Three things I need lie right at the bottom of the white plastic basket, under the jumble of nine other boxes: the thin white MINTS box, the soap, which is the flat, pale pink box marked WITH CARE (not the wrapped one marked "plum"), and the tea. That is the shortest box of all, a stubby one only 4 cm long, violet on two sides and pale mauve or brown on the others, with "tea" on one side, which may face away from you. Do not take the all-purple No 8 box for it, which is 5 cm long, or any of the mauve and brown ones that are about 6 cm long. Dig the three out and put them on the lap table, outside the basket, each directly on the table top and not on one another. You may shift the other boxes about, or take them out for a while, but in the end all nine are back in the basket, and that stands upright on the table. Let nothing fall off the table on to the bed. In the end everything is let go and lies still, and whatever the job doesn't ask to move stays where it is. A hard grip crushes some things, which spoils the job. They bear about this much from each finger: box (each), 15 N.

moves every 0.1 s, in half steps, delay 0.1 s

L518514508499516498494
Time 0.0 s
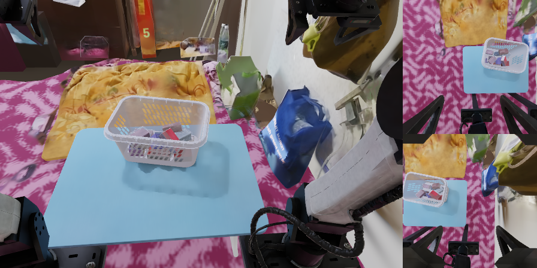C542 R556541364498589546599497510094 L420547355500590543600498506094

L535526515499532496494
L565548527496558495491
L589560538497578492494
L606570544497594491491
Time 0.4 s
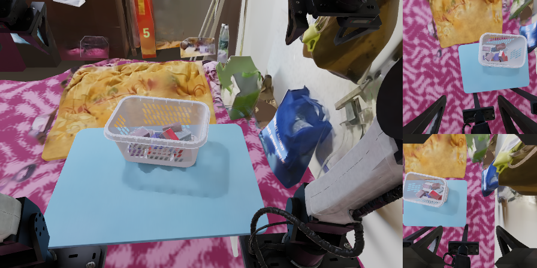C542 R556541364498589546599497510094 L426552356507592540600497491085

L611572546496602489493
L613572546496604489500
L613570541498606488500
L615572534496606489500
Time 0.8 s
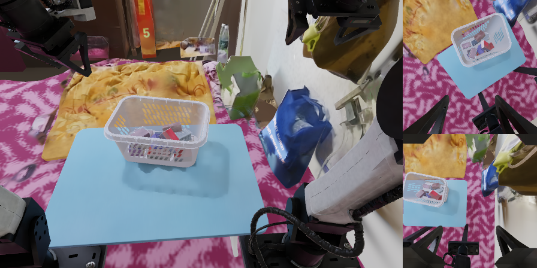C542 R556541364498589546599497510094 L441565361526593525584491446077

L614572531494606489500
L614572531492606490500
L612562533495606491500
L609556530497606491500
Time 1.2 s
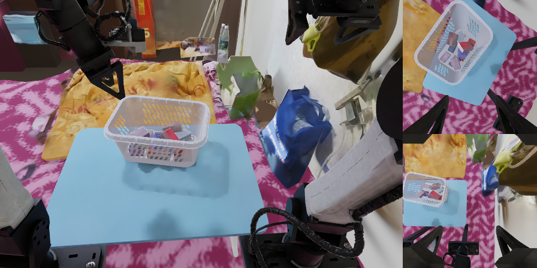C542 R556541364498589546599497510094 L457579366535594501546484412077

L606554523493604492500
L602558509488604496500
L596564501483604500500
L577582499480592503500
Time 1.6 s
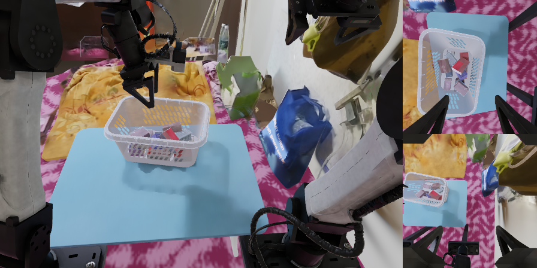C542 R556541364498589546599497510094 L474591376532594485495485401077

L557598505479582508500
L517600494479554508500
L490594484481532507500
L475552473482516504500
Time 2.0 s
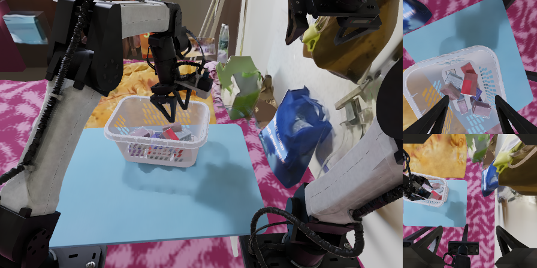C542 R556541364498589546599497510094 L486608381521593472460482410077

L480524480488510502500
L484514485488506502500
L484514480488504502500
L486514480486502503500
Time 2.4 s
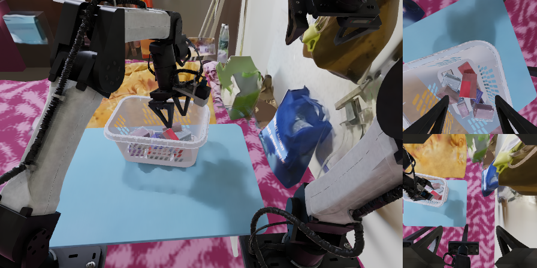C542 R556541364498589546599497510094 L485611381520593470456481412077

L486514480486502503500
L486512480486500503500
L489508481488500502500
L493500481490500502500
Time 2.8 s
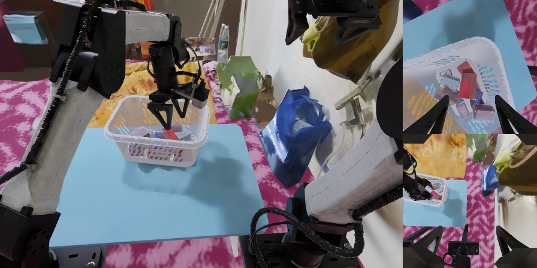C542 R556541364498589546599497510094 L483613380519593469455480413077

L496496482492500501500
L499496485494500500500
L501498491
L503498497
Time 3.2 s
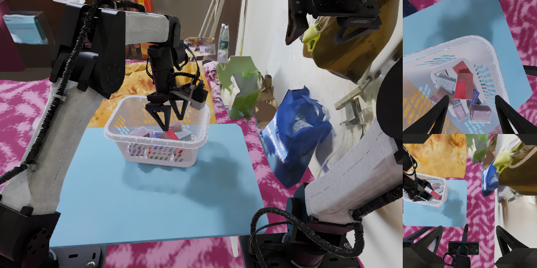C542 R556541364498589546599497510094 L482613378518592465455476414077

L504498499
L504498500
L504498500
L504498500
L504498500
hold
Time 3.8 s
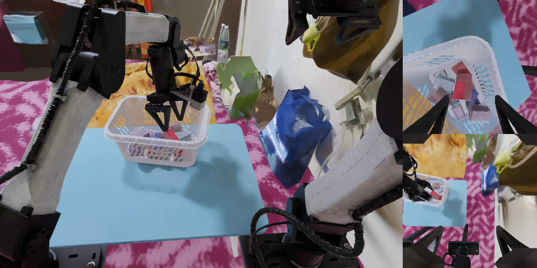C542 R556541364498589546599497510094 L482613378518592465455476414077

hold
L485520516505500507500
L469540531509500512500
L468560533509500514500
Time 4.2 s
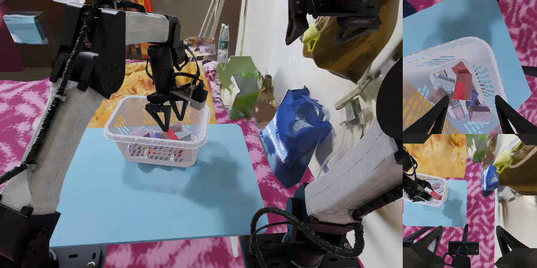C542 R556541364498589546599497510094 L482613378518592464455475414077

L468574535511500513500
L478570532512502508500
L487560528513502506500
L490548529512502504500
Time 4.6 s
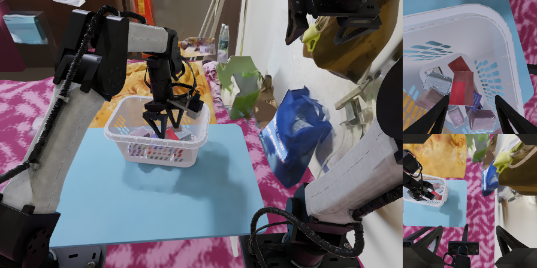C542 R556541364498589546599497510094 L479621379515592463457472414077

L491542527512502504500
L490538525512502504500
L489536521510502505500
L491530521510502505495
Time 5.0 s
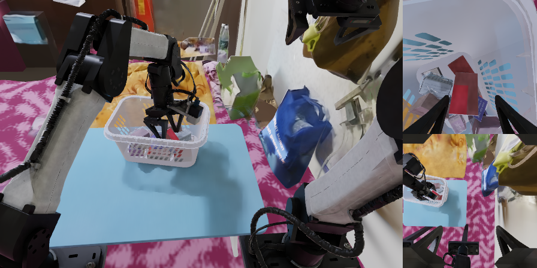C542 R556541364498589546599497510094 L479626379515592464457473414077

L495522521510502505495
L494518519510502505495
L494516519510502505495
L492516520510502505495
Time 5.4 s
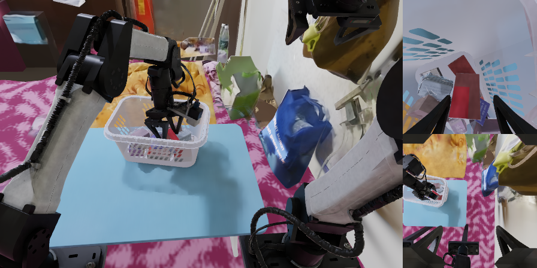C542 R556541364498589546599497510094 L479627379515592464457474414071

L492514520510502505495
L494512519510502505495
L494512517508502505495
L493510515508502504495
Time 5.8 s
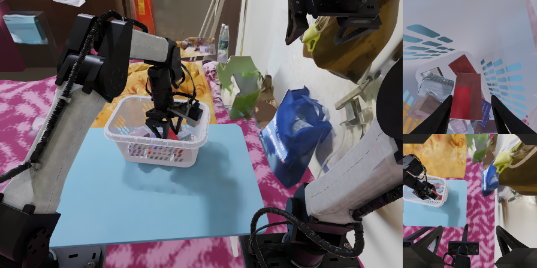C542 R556541364498589546599497510094 L479628380514593466456475414064

L495508510505502502495
L498506507503500501495
L499504503501500502495
L500502500500500500495
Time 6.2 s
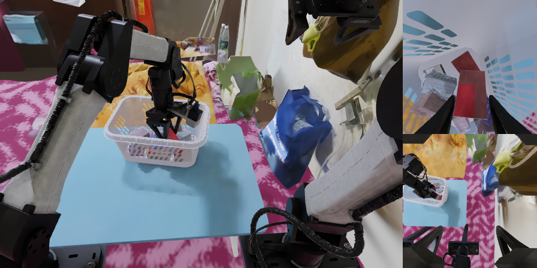C542 R556541364498589546599497510094 L478629382513594468456477413057

L500500500500500500495
L502498499500500500495
L500498500500500500495
L500496500500500500495
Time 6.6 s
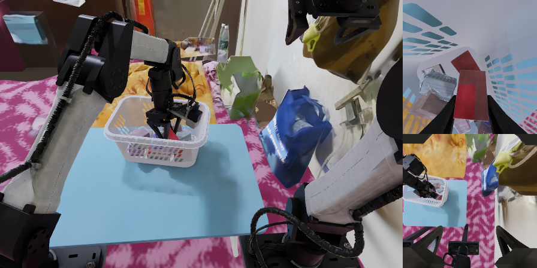C542 R556541364498589546599497510094 L478629382513594468456477413050

hold
hold
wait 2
L500498500500500500495
L500498500500500500495
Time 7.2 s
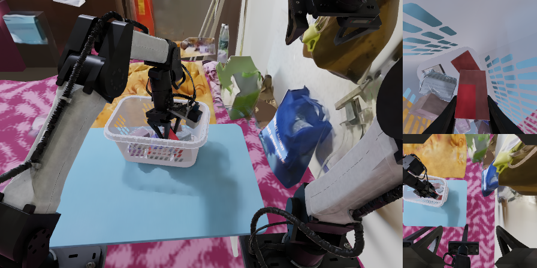C542 R556541364498589546599497510094 L478629382513594468456477413045

hold
hold
L503484501
L503472501
L502446499
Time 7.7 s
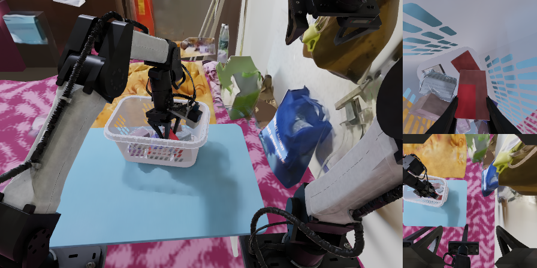C542 R556541364498589546599497510094 L478629382513594468456477413042

L501422497500498500500
L490400497500472496500
L480382499503444490500
L469390509510408486500
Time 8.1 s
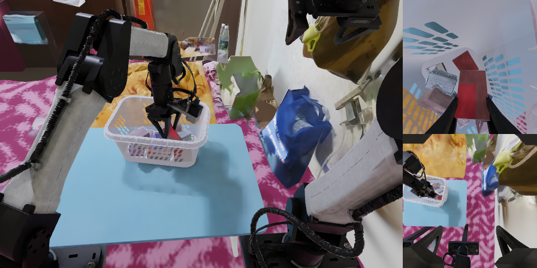C542 R556541364498589546599497510094 L477624382513594468460476412042

L463408522515382482500
L471440543524368478500
L481464565530360478500
L488472577535358481500
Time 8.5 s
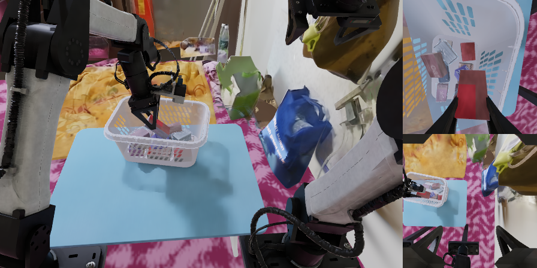C542 R556541364498589546599497510094 L469614379527594482511478403042

L486466590543356484500
L482458601549356488500
L472452608551354494500
L469464614551362498500
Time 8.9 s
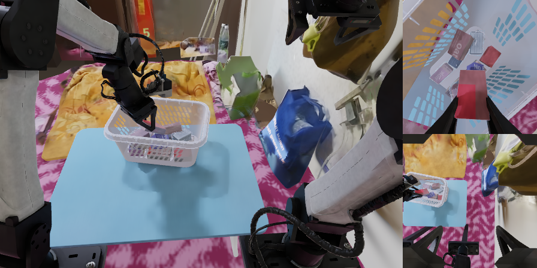C542 R556541364498589546599497510094 L466617382528595510570487429042

L471476611548372502500
L478498591543398501500
L482520573538420499500
L483536553529444498500
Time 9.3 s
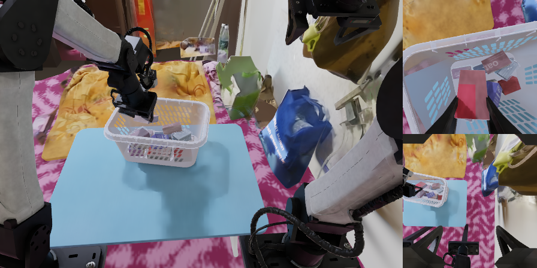C542 R556541364498589546599497510094 L462619393511593534597498475042

L487542541523462498500
L497532539523476498500
L504524541525486497500
L506526534520490497500
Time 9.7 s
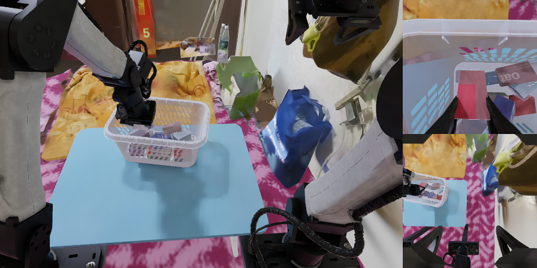C542 R556541364498589546599497510094 L460628395503592538600500492042

L506532528518494498500
L504530518515494499500
L504524516515496499500
L504510516515496499500
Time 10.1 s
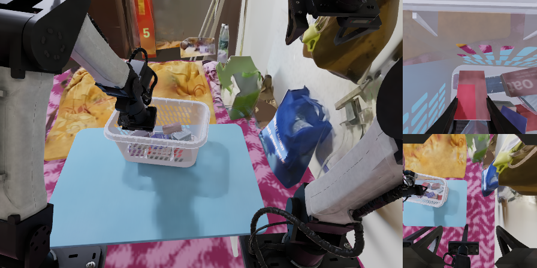C542 R556541364498589546599497510094 L460633396503591541600500494042

L503506514510496498500
L504504511508496499500
L503502509508496499500
L503502509508496499500
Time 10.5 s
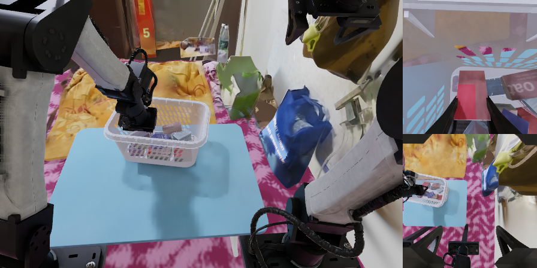C542 R556541364498589546599497510094 L460634397503590543600500494042

L503502509508496499500
L502502510506496500500
L501500508504496500500
L500498504
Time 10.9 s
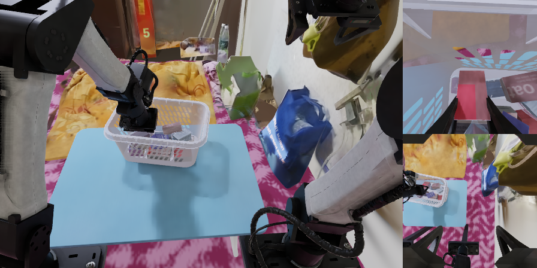C542 R556541364498589546599497510094 L460634398503589545600499495042

L499498503
L499496503
L499496503
L499496503
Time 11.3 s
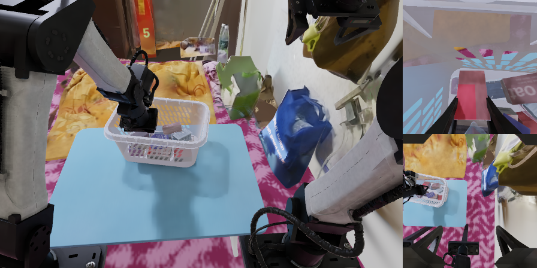C542 R556541364498589546599497510094 L460635398502589545600500496042

L501496502
L501496502
L501496502
L501496502
L501496502
L501496502502500499516
L501496502502502499516
L502478506502502499508
L503460508
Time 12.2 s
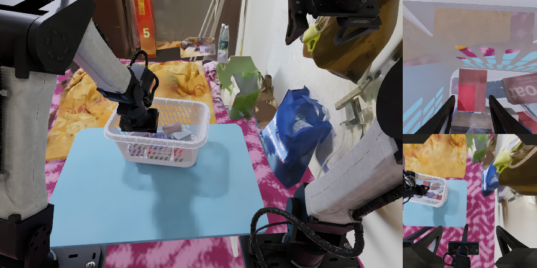C542 R556541364498589546599497510094 L460635398502589545600500496057

L500422506502500499514
L500382504502500499514
R478516510497494503494 L491340499506500498514
R456530520495488508494 L485320493508500497508
